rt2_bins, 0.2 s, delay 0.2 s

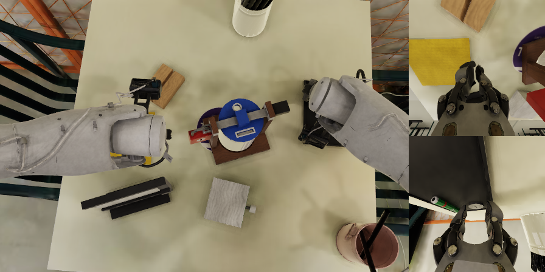R 559 -301 17, 39 -12 -91, 31 95 0, 42. L 421 114 42, 26 0 -96, 2 -100 0, 0. Camera 215 -20 915, 23 2 -97, 7 -100 0

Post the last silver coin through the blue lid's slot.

0 128 128 127 128 128 127 255 128 128 128 128 128 128 255
